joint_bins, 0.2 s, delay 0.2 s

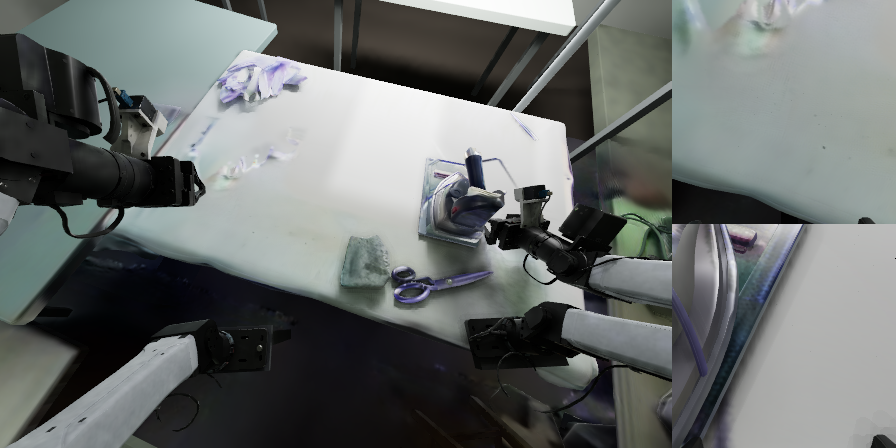R joints -25 78 8 23 -23 -20, 268 -359 15, 74 10 -66, 10 -99 -3, 78. L joints 6 67 67 -67 2 5, 258 329 214, 41 0 -91, 1 -100 0, 70. Camera 38 78 562, 39 -3 -92, -4 -100 2

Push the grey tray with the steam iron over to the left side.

133 125 128 126 130 131 215 128 128 128 128 128 128 189
